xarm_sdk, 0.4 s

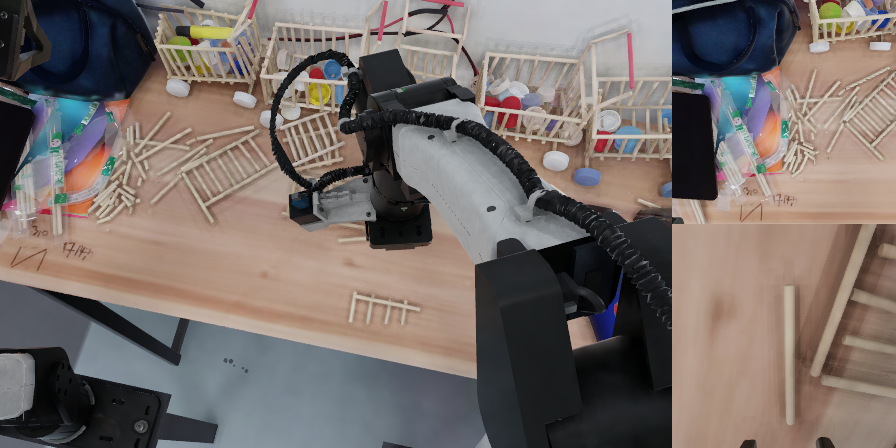R 276 -87 42, 1 0 -100, 96 26 1, 25. L 274 279 293, 44 1 -90, 0 -100 -1, 94. Camera 20 -75 683, 36 7 -93, 20 -98 0
right.set_servo_cartesian([276.2, -87.2, 42.3, 179.5, 0.0, 105.3])
right.set_gripper_position(229)
left.set_servo_cartesian([274.4, 278.8, 293.3, -179.6, -26.2, 0.0])
left.set_gripper_position(850)

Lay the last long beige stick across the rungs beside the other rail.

right.set_servo_cartesian([278.9, -88.5, 37.2, 179.9, 0.3, 106.2])
right.set_gripper_position(239)
left.set_servo_cartesian([274.3, 278.8, 293.4, -179.6, -26.2, 0.0])
